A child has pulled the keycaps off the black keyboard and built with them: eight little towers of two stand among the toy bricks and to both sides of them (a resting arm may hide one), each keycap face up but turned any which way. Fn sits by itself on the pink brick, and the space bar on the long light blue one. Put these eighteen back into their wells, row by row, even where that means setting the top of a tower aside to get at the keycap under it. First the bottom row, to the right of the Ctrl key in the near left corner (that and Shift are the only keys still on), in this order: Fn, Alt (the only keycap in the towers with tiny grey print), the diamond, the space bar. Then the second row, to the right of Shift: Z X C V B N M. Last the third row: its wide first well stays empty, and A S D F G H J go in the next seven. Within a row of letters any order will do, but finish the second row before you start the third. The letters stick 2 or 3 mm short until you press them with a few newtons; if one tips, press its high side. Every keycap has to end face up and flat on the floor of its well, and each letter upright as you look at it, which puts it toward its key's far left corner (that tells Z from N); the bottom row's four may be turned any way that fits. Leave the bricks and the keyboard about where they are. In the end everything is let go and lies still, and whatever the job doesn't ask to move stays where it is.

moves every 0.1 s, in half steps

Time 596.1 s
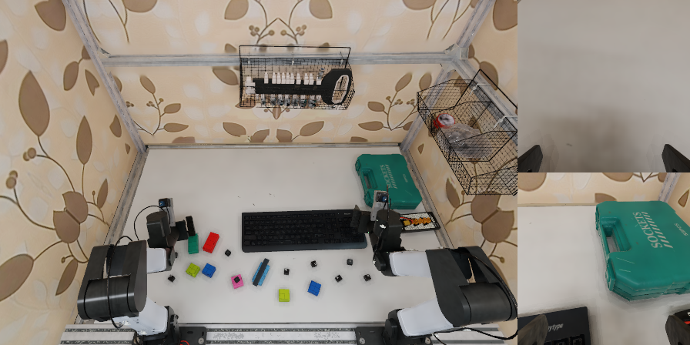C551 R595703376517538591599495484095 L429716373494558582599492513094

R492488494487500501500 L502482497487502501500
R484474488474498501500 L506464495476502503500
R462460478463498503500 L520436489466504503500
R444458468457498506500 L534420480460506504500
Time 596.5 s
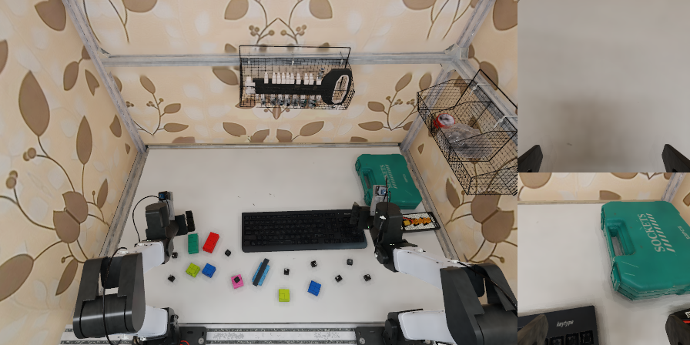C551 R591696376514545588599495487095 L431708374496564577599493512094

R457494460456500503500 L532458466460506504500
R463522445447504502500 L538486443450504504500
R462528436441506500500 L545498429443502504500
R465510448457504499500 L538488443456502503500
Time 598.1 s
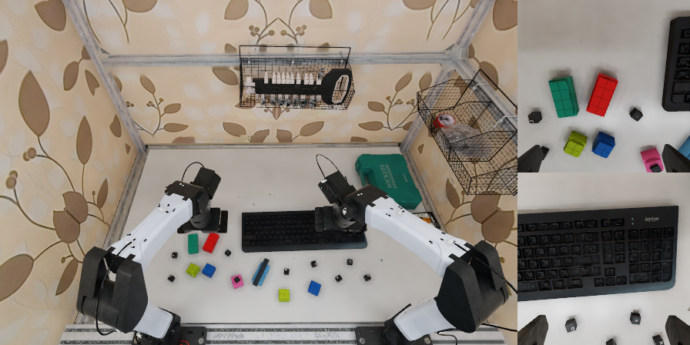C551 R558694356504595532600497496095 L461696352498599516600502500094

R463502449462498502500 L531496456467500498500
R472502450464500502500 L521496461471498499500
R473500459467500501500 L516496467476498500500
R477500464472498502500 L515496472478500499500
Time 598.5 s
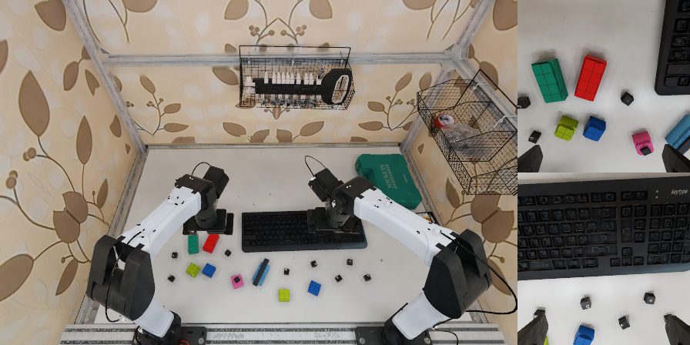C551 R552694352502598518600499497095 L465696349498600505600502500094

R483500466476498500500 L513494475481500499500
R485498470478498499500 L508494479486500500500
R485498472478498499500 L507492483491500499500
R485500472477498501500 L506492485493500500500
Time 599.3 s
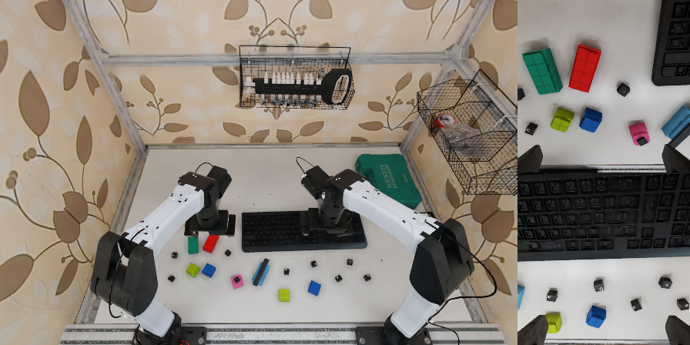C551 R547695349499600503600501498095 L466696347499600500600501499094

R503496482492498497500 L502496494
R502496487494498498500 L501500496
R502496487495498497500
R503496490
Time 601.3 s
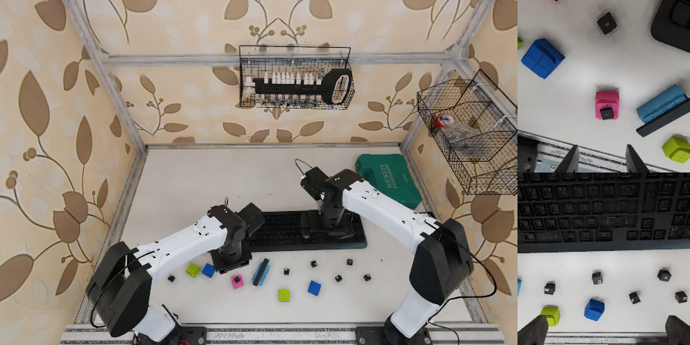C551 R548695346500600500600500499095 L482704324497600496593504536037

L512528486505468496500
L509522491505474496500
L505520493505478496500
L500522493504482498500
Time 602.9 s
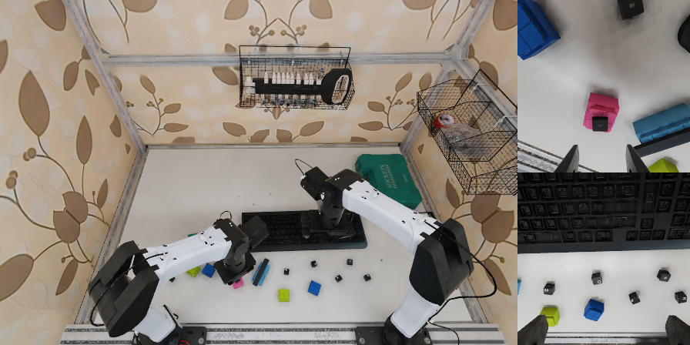C551 R548695346500600500600500499095 L484712322499600498583502556037

L496500502
hold
hold
L497510500
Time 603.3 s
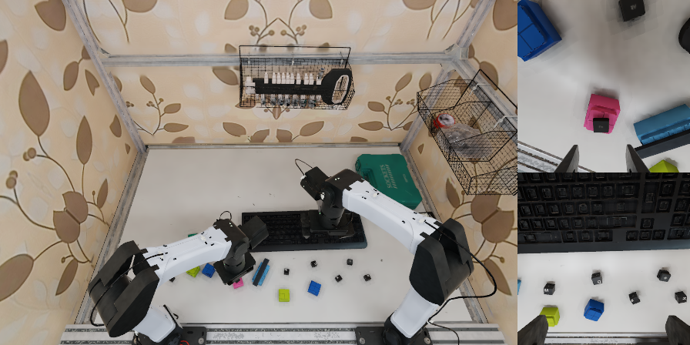C551 R548695346500600500600500499095 L484712322499600498583502556037

L497518500
L497522500
L500522503
L502518504
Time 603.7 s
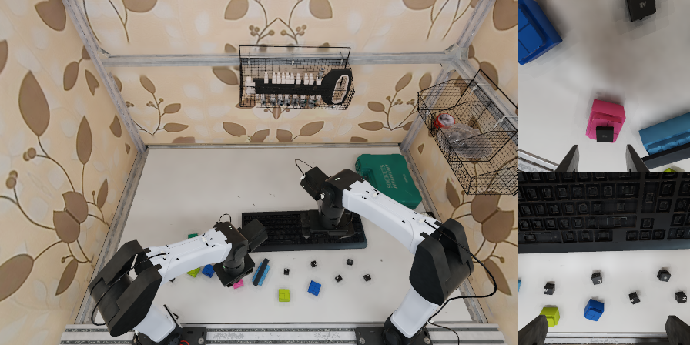C551 R548695346500600500600500499095 L483715321498600498583503556037

L502518504
L502518504
L502518504
L502512504
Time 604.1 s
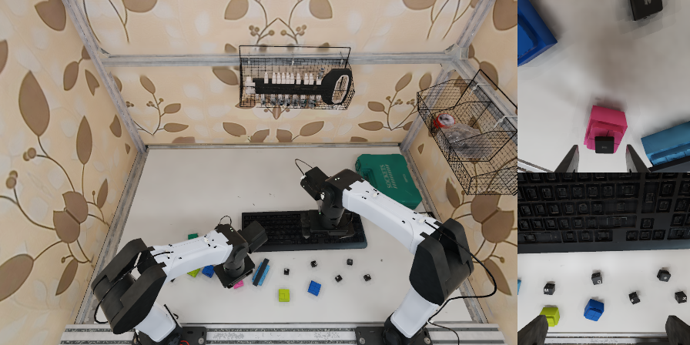C551 R548695346500600500600500499095 L483718321498600498583503556037

L502506504
hold
hold
hold
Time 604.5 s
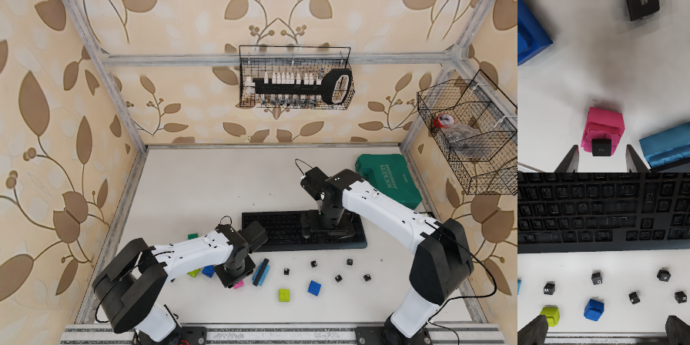C551 R548695346500600500600500499095 L483718322499600499583502556037

hold
L498504499
L498504499
hold
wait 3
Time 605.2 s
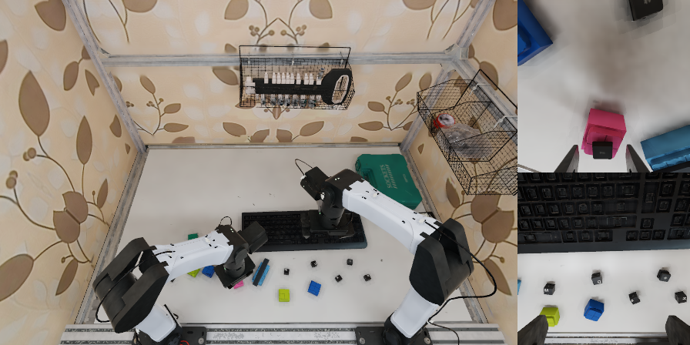C551 R548695346500600500600500499095 L483719322498600498583502556037

L500500500500500500464
L500500500500500500464
L500500500500500500485
L500500500500500500487
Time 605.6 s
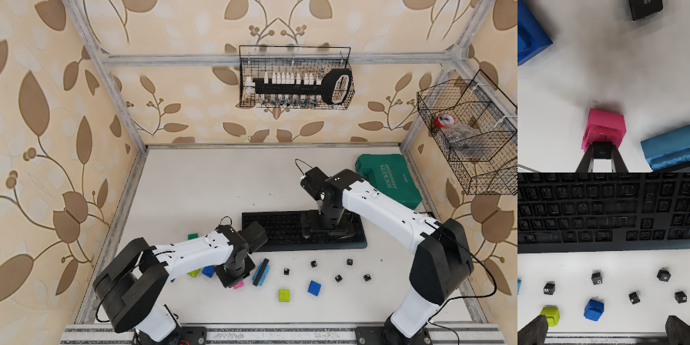C551 R548695346500600500600500499095 L483719322498600498583502556014

L500500500500500500487
L500500500500500500487
L500486500
L500472500
L500472500
L503474502
L505478503
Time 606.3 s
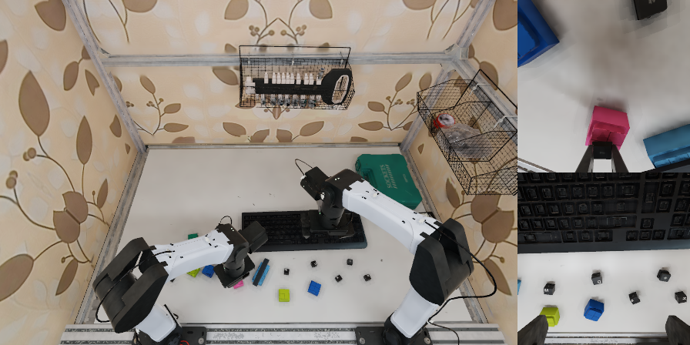C551 R548695346500600500600500499095 L483718321497600497582504556014

L504480505
L505478506
L505480506
L507482505
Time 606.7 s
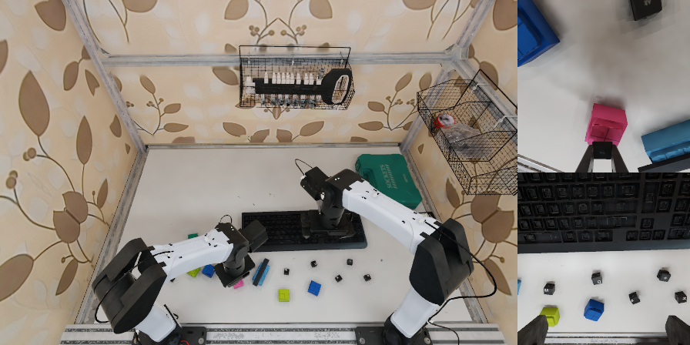C551 R548695346500600500600500499095 L483716321498600498583503556014

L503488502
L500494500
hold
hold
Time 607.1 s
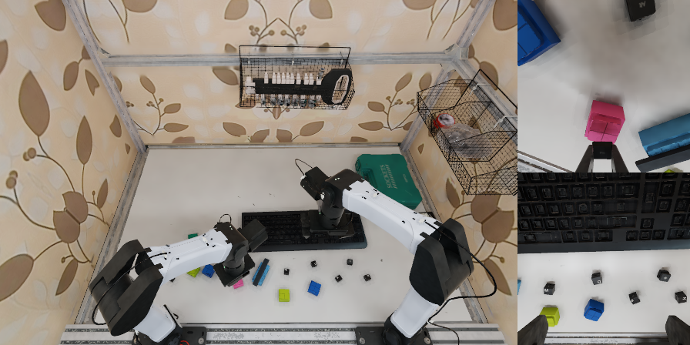C551 R548695346500600500600500499095 L483715321498600498583503556014

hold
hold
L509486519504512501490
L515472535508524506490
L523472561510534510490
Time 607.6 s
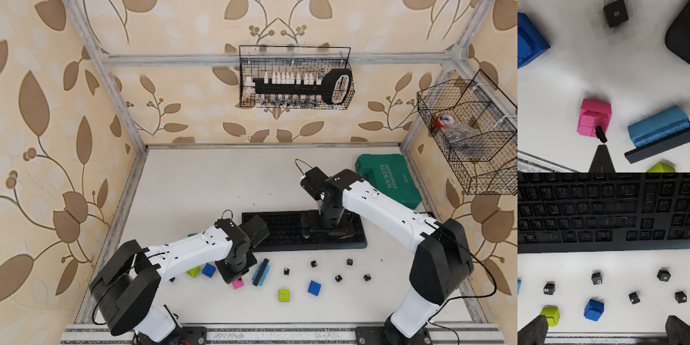C551 R548695346500600500600500499095 L485713324499600501585500553000

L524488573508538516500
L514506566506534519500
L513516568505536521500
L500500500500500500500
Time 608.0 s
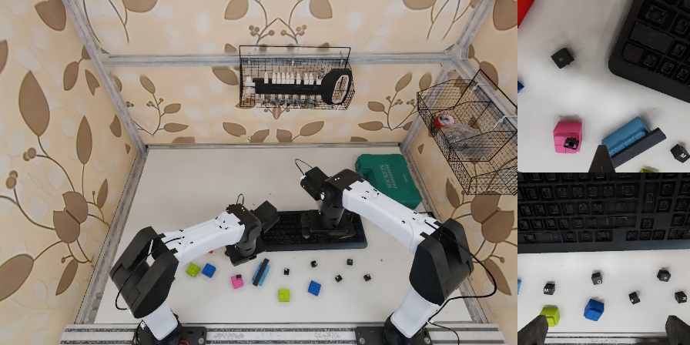C551 R548695346500600500600500499095 L490709336495600508592502538000

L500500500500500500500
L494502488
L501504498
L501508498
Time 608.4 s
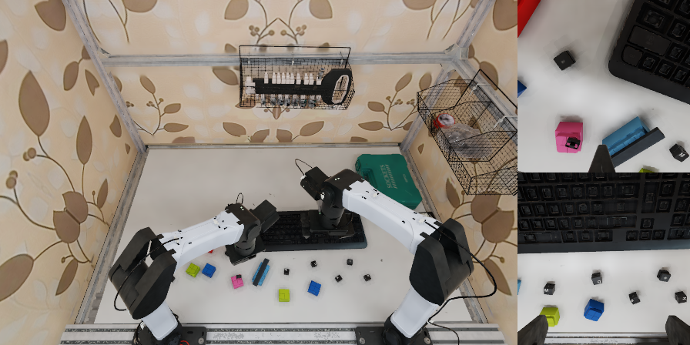C551 R548695346500600500600500499095 L490708335495600508592501539000

L501508498
L498506486488508499536
L493502475481518499536
L488506457472528498524
L484510450469532495500
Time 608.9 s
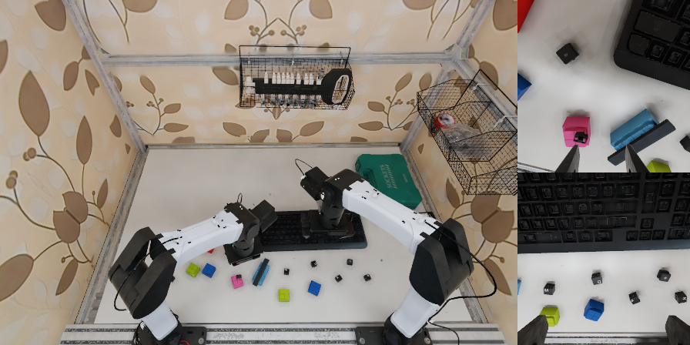C551 R548695346500600500600500499095 L488708333495600502595504532036

L486510454472528495500
L486516454473528493500
L487518456475526494500
L487520459476524493500
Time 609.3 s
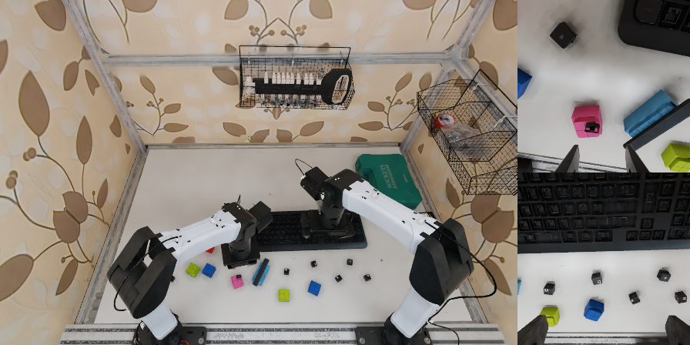C551 R548695346500600500600500499095 L487710328497600492598504519036

L489518463479520495500
L490516469482516494500
L492518473482516494500
L493522475479516495500
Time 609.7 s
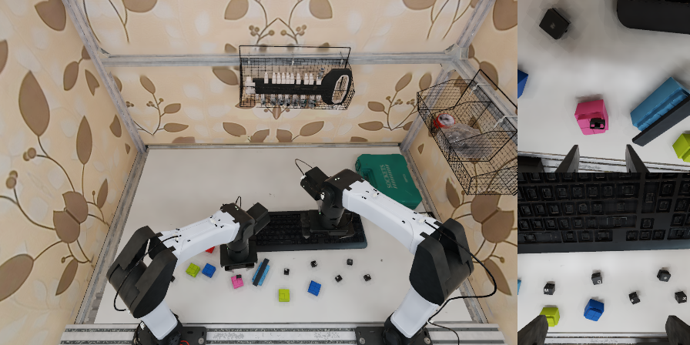C551 R548695346500600500600500499095 L486711326499599487599503511036

L493526475477518494500
L492524477480514498500
L493524478483510500500
L495520479486506500500
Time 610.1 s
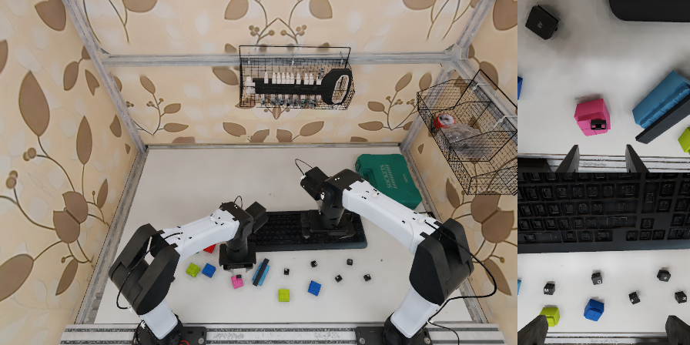C551 R548695346500600500600500499095 L485712325500598483600501505036

L494518481487504501500
L494518481489502502500
L494518481489500502500
L494516484489500502500
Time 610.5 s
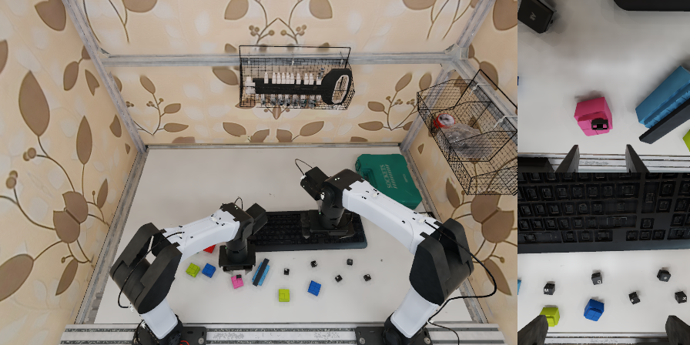C551 R548695346500600500600500499095 L485713324499598479600501504036

L497508490493500500500
L500502497
hold
hold
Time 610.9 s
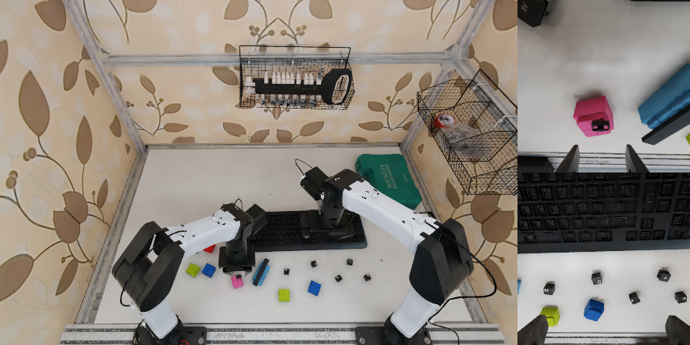C551 R548695346500600500600500499095 L485714323500597477600501504036

hold
L498506499502502501500
L497512498502506501500
L498510499
L502512504
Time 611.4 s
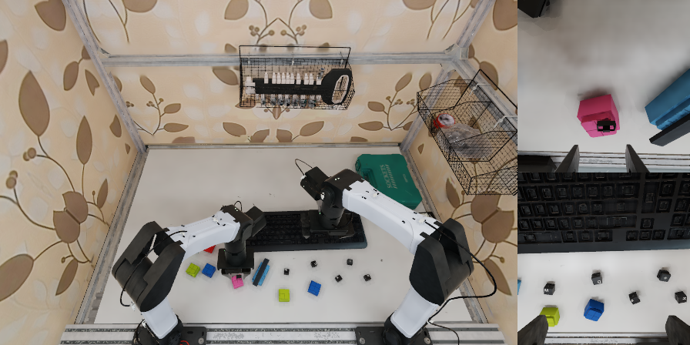C551 R548695346500600500600500499095 L484715322498597475600502502036

L506516509
L506514509
L506516509
L506516512506500499500
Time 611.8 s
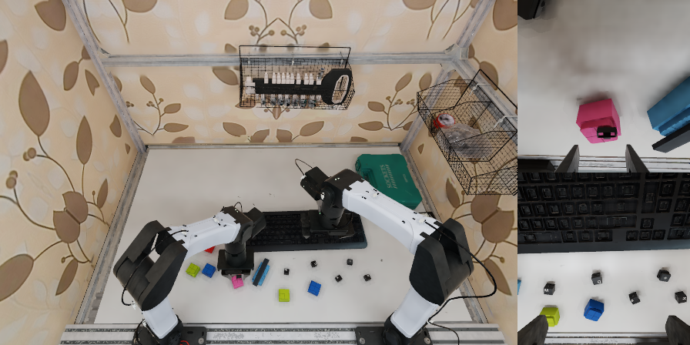C551 R548695346500600500600500499095 L484717322498597475600502502036

L505516511
L506516509
L507510510506502499500
L507506510506502499500
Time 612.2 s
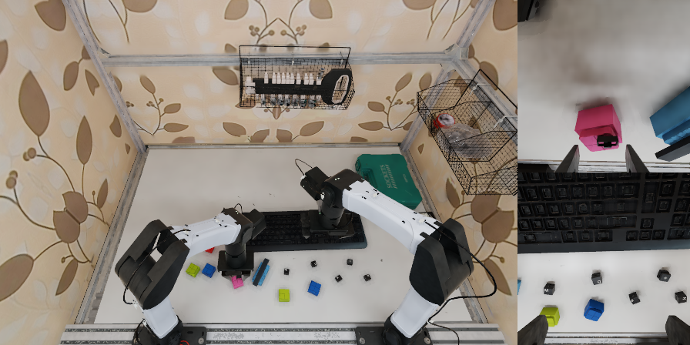C551 R548695346500600500600500499095 L484718322498597475600502502036

L506504512506500499500
L506504512506500499500
L507502510506500499500
L506502509
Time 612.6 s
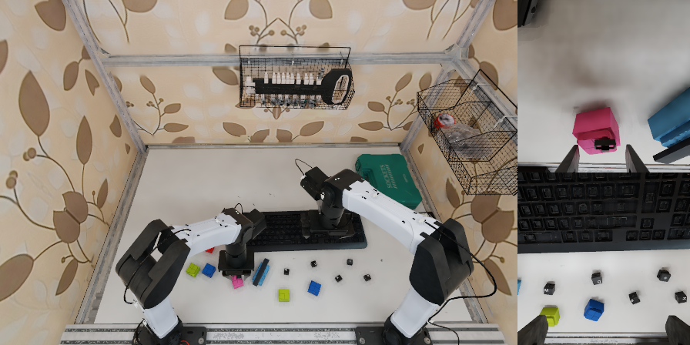C551 R548695346500600500600500499095 L484719322499597476600502502036

L504500505
L502500504
hold
hold
